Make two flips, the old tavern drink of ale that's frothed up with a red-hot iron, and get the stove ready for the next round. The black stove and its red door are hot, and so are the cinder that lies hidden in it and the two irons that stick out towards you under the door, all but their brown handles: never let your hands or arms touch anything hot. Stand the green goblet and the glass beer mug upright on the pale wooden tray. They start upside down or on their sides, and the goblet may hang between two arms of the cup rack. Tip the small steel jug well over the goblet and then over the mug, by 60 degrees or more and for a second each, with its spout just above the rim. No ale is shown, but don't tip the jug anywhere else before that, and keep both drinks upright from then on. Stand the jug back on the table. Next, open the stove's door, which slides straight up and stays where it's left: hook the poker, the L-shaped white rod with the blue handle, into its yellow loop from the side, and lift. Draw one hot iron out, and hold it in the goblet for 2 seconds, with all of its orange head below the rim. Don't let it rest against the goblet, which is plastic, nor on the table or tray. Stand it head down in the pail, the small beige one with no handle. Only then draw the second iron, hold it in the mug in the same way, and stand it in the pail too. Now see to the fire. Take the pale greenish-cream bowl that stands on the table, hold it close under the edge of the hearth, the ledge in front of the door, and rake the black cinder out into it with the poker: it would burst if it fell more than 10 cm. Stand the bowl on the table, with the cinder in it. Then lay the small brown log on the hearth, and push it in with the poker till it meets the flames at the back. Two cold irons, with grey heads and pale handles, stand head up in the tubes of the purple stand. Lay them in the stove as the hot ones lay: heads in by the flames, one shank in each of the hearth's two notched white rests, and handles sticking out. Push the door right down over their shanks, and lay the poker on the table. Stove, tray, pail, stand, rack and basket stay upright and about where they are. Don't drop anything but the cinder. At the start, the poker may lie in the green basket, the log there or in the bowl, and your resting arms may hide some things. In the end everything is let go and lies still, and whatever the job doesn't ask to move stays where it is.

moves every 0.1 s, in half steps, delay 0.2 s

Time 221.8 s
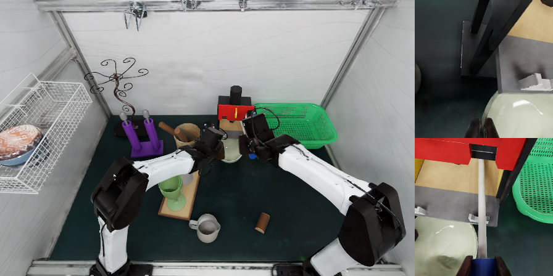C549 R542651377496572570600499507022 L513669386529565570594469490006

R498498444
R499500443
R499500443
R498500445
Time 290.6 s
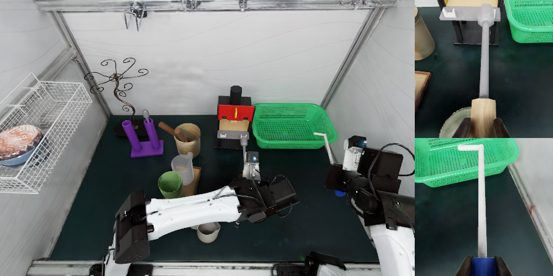C549 R601633335519569570596501474022 L536647339505558581600497496022

L506506546496508502490
L509508551495508503490
L514510558495508503490
L518508562496510500490
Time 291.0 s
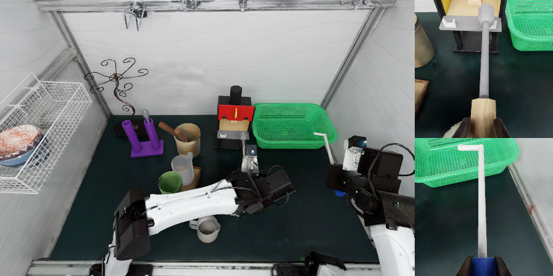C549 R601633335519569570596501474022 L536647347505557582600497497022

L519504564496510500490
L519502564495510498490
L522500565496510497490
L520502561495510498490
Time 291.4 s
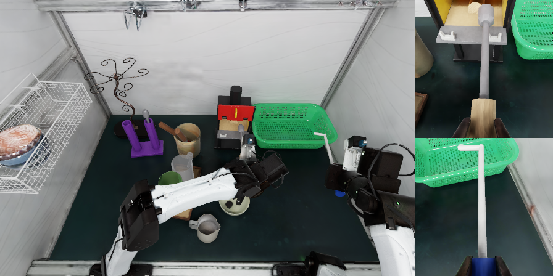C549 R601633335519569570596501474022 L536648359503557582600498497022

L519504559494510501490
L520508555494510501490
L519512549494512501490
L517518541495510503490
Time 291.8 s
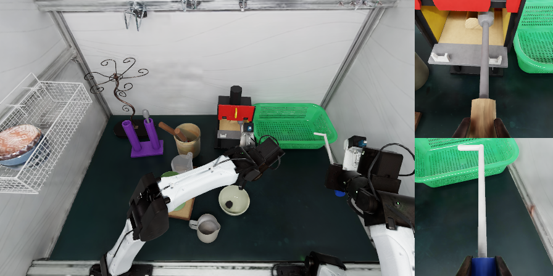C549 R601633335519569570596501474022 L537648371503557582600497498022

L520516537494510501490
L520512528496510500490
L517510521496510500490
L516508515496508500490
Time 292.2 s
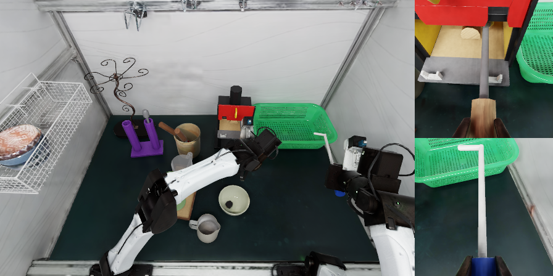C549 R601633335519569570596501474022 L538650378503557582600499498022

L518502514498506496490
L516504506496508497490
L511504499495508498490
L511504499496508497490
